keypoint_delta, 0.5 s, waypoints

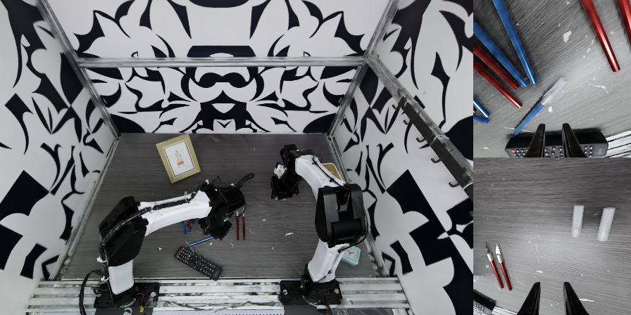R 168 803 447, -25 97 -4, 97 25 0, 22. L -69 825 304, -5 100 -3, 82 2 -57, 20. Camera 885, 1 78 63, 100 -1 0

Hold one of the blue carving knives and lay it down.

R507478467442464506442488506 L445490487499499490521501522
